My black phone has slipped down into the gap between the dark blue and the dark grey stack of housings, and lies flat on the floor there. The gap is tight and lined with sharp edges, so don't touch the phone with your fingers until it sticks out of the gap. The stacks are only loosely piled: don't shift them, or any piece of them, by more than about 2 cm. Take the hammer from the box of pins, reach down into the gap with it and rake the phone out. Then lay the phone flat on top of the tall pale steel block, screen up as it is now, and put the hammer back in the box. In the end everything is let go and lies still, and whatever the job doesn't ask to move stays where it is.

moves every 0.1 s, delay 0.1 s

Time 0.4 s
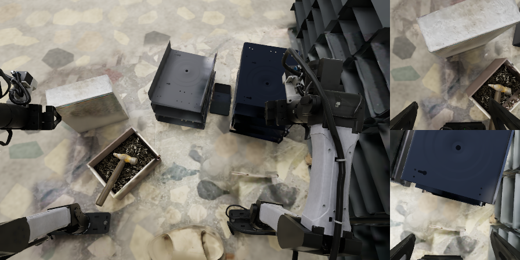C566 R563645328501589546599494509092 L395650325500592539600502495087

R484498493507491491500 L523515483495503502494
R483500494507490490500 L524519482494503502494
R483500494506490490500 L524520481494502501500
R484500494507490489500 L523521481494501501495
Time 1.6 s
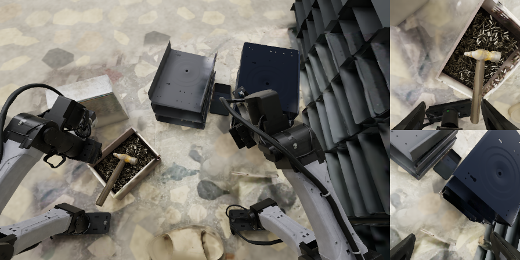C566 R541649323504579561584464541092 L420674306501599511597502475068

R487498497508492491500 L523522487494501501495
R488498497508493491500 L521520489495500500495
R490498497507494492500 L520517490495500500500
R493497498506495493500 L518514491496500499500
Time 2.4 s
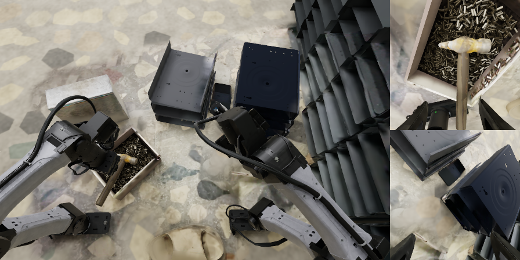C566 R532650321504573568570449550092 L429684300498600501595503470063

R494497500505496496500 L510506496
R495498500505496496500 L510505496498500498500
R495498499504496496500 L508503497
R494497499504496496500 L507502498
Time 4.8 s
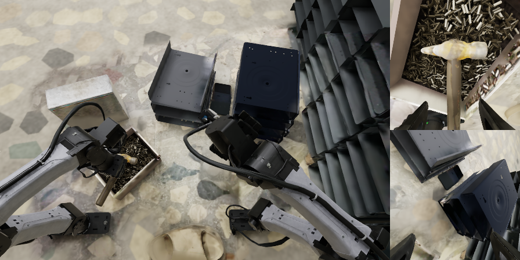C566 R529650320505568573563441551092 L433695299500600500595500469063

L498518496
L499516499
L499514499
L498511498
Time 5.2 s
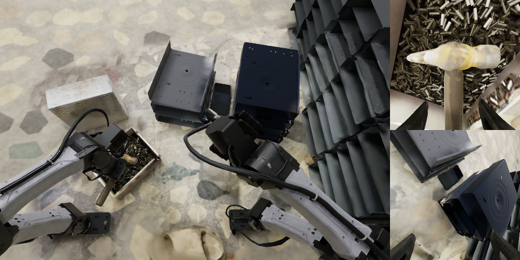C566 R529650320505568573563441551092 L432701299500600499595500469063

L499505499
L499503499
L499501499500500501460
L499501499500500501460
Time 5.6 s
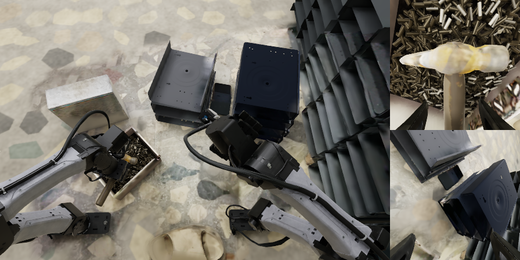C566 R529650320505568573563441551092 L432702299499600499595500469042

L499501500500500501460
L498501500500500501476
L498501500500500501477
L498501500500500501477
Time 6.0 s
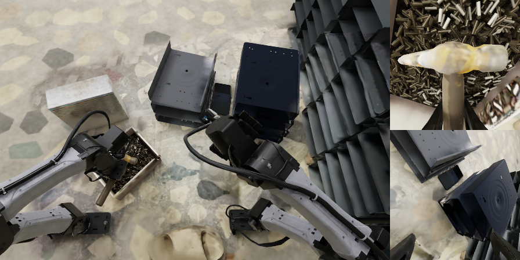C566 R529650320505568573563441551092 L432702298499600498595500469025

L498496500
L498492500
L499483501
L500475502
L502472505
L507470513506500497490
L509474514507500496490
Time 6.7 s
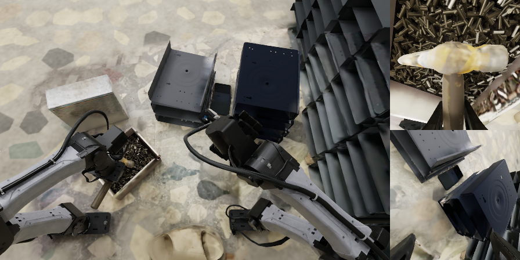C566 R529650320505568573563441551092 L430699296496600494595502469025

L508479512506500496490
L506482511506500496490
L506483511506500497490
L506483511506500496490
L506483511506500496490
L506483511506500496490
L506483511506500496490
L506483511506500496490
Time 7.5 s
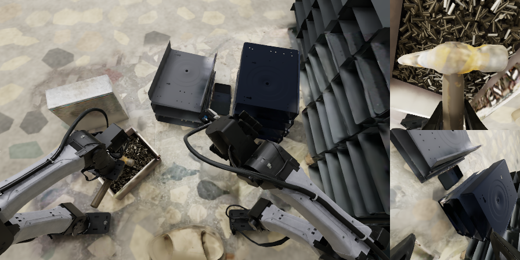C566 R529650320505568573563441551092 L431697296496600495595502469025

L505485509505500497490
L503490506504500498490
L501496503
L500498501
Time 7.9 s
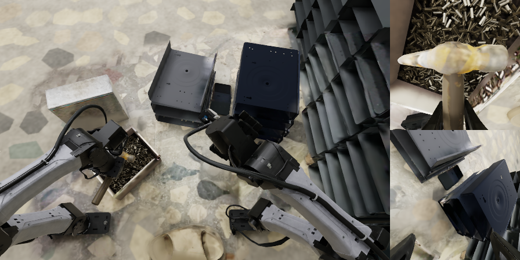C566 R529650320505568573563441551092 L432694298499600498595500469025

L500498501
L500498501
L500498501
L500498501
L500498501
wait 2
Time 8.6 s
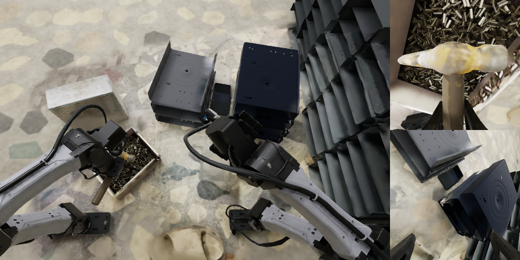C566 R529650320505568573563441551092 L432694298499600499595500469025

hold
R497501500501498499500 L500492501500499500490
R494501499502496497500 L500485501499498499490
R489503498504492494500 L504473504499494497490
R486507497505489490500 L507464506499491495490
R489510497504491489500 L508468507500491495490
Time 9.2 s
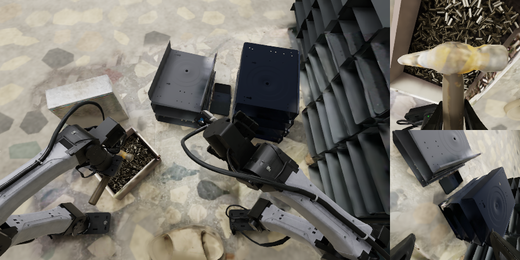C566 R524649320500564577557438553092 L433685298500600498596500471025

R488511496504489486500 L517478514498486494490
R484510496506487484500 L525487519495482493490
R481512495508484482494 L533493525493478492490
R480513496508484480494 L535497526492477491490
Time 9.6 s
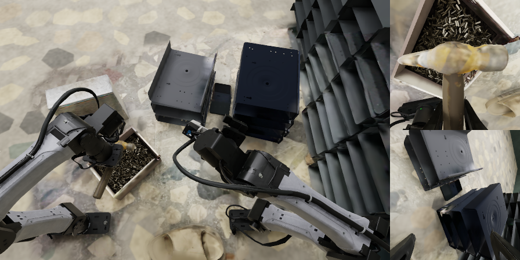C566 R517650318494559581542428556089 L440678304506600498599493485025

R490511497506489483500 L525501517494482493490
R490510498506489484500 L526501518494482492490
R485512498507488483500 L530499522494480492490
R489512497505490485500 L525500519494484493490
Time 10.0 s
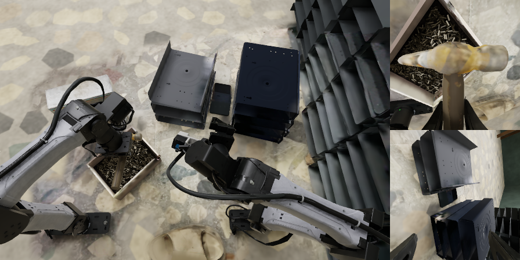C566 R511651317489553584524419554087 L448676310514599496599487503025

R488513497505489483495 L527501520494483493490
R484514497507487482495 L530500521493481492490
R488514497505490485500 L526500518494484493490
R488516497505489482500 L529501519494483492490
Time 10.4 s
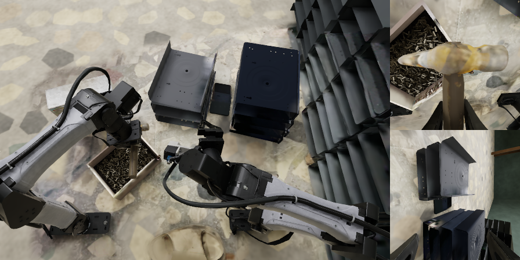C566 R505652315483549586507414550083 L456675317520598496596481519025

R484514497506487482500 L532499521493482491490
R487514497505489484500 L527500519494485492490
R486516496505488482500 L526501517494485492490
R482516496507486482500 L527501517494485493490
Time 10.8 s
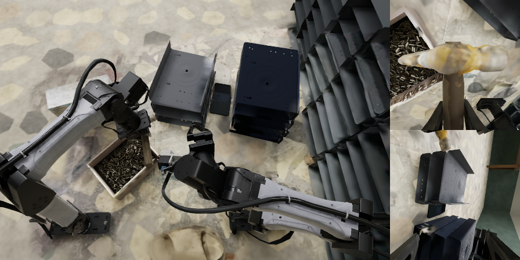C566 R500653314478545586493411545083 L463674323526597497591477534025

R478518495508483479494 L526500516495487493490
R478520494509482477494 L522502512495490494490
R474522493507484478500 L515504504495494495490
R472524492506486480500 L512504502496497496490
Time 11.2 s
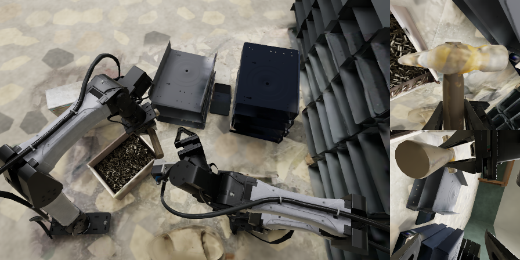C566 R491654313469540586474409532077 L468673328530595498585474545025

R475524493504489484500 L510504501497499497490
R481522494502494488500 L509504501498500497490
R485520495500497491500 L509504501498500497490
R486517496500499494500 L509504501498500497490
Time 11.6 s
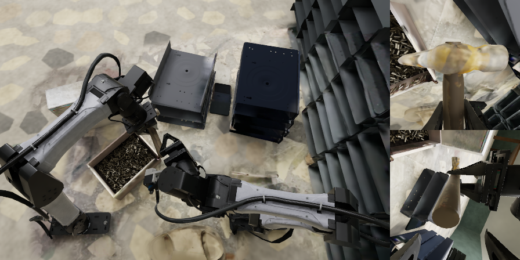C566 R483660310466542584459413527077 L468673328531595498584474547025

R488511498 L509504500498500497490
R489506499 L509504500498501497490
R490504499 L509504500498501497490
R490503499 L508504500498501497490
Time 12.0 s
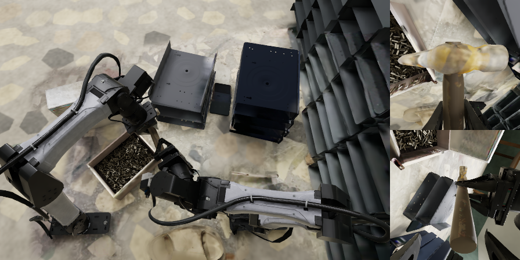C566 R480663309467542584456414526077 L468673328531595498584474547025

R490502500 L508504500498501497490
R490502500 L508504500498501497490
R493501500 L508504500498501497490
R495500500 L508504500498501497490
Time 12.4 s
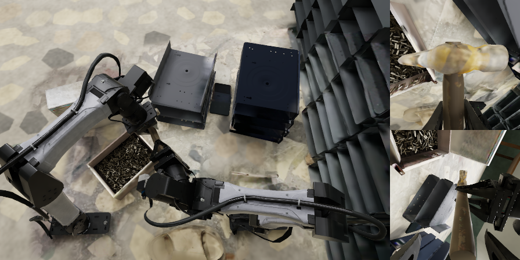C566 R478663309467542584455414525077 L468673328531595499584473547025

R496500501 L507505499497501498490
R497500501 L505505499
R497501501 L503503499
R497500501 L502500500
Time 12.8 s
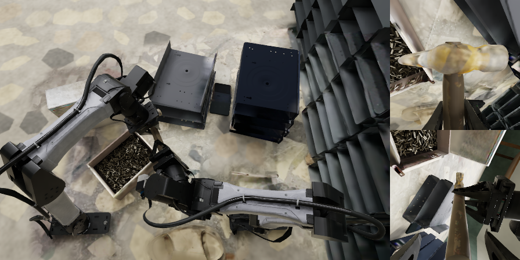C566 R478663309467542584456414525077 L470674328533594496584473547025

R497500501 L502499500
R497500501
R497501501
R497500501
R498501501
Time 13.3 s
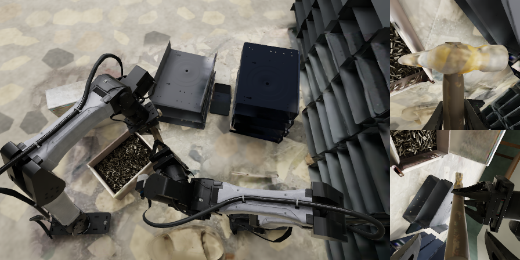C566 R478663309467542585456414526077 L470674328533594496584473547025

R498500501
R498500501
R498500501
R498500501
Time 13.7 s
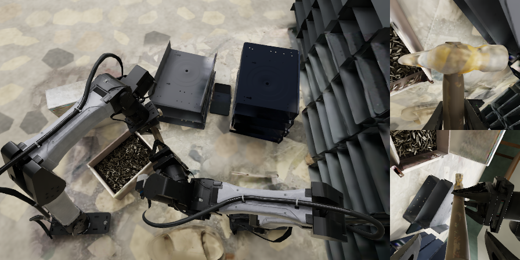C566 R477663309467542585457414526077 L470674328533594496584472547025

R498501501
hold
hold
hold
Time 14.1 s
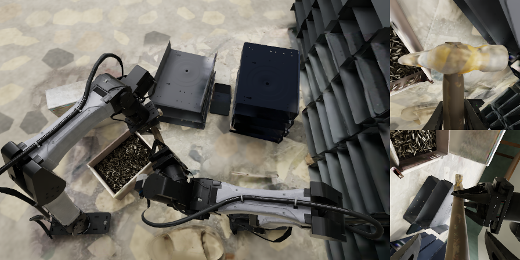C566 R477663309467542585457414526077 L470674328533594496584472547025

hold
R500500500500500501460
R500500500500500500460
R501500500500500500460
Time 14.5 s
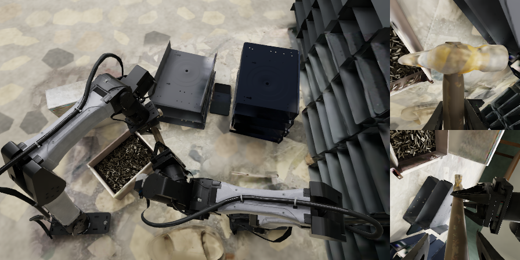C566 R477663309467542585458413526038 L470674328533594496584472547025

R501501500500500500462
R502503500499500499474
R502504500499500498476
R502503500499500499476
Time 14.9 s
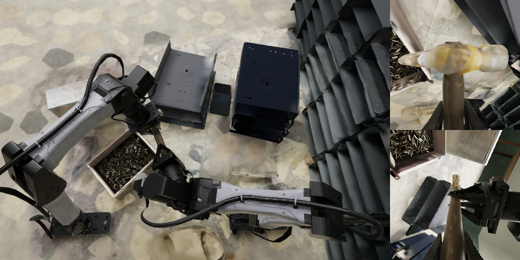C566 R477662309467541585459413526025 L470674328533594496584473547025

R502503499499500499476
R502503500 L499500500501499500540
R502503500 L499500500501499500540
R501502500 L498501500500499501536
R503494502502501502490 L497502500500499501508
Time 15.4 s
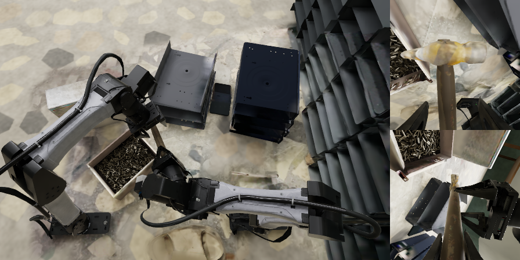C566 R476666308466545582455415528024 L471673328534594496584471547067

R505490504503503503490 L497502500
R506489504504503502490 L496504499
R506489504504503502490 L496505499
R507489505504503502490 L495505500
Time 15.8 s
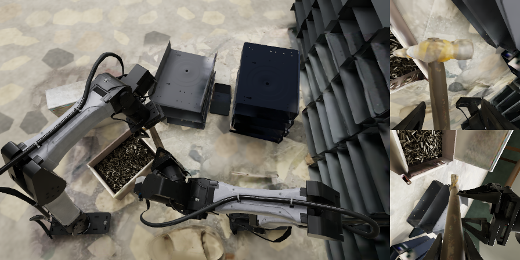C566 R475666308465546582455415528024 L472672328535593496583470546069

R506489504504503502490 L495505500500499503500
R507489504504503502490 L495505500500499503500
R507489505504504502490 L495505500500499503500
R507489505504504502490 L495506499500499503500
R507489505504504502490 L495506499500499503500
R507489505504504502490 L495506499500499503500
R507489505504504502490 L495506499500499503500
R506489504504503502490 L495506499500499503500
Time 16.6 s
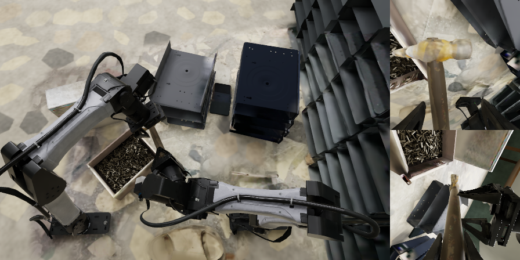C566 R476666308466546582455415528024 L472672328536593496583470546069

R506490504503503502490 L495506499500499503500
R504491503503502502490 L495506498
R504492502502501502490 L496505498
R503493501 L497503498
